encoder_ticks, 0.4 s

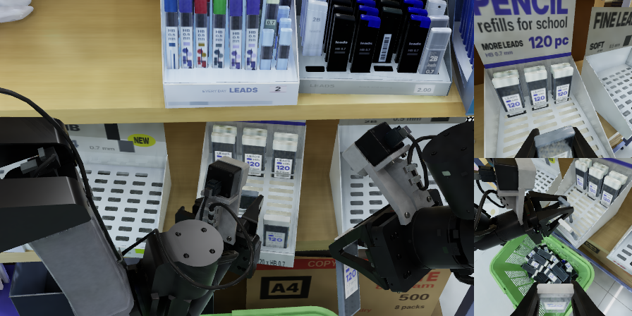R joints 54 34 36 -42 -1 18, 126 -119 166, 41 63 -66, 67 -70 -25, 32. L joints -70 108 26 71 -44 -10, 243 -12 90, 89 -43 -14, -44 -90 1, 32. Camera -251 9 717, 67 -1 -74, -1 -100 1
2661,2436,2455,1568,2034,2249,32,1247,3277,2343,2853,1547,1935,32

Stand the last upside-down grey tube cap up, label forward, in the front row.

2661,2436,2455,1568,2034,2249,28,1245,3197,2347,2764,1546,1935,28
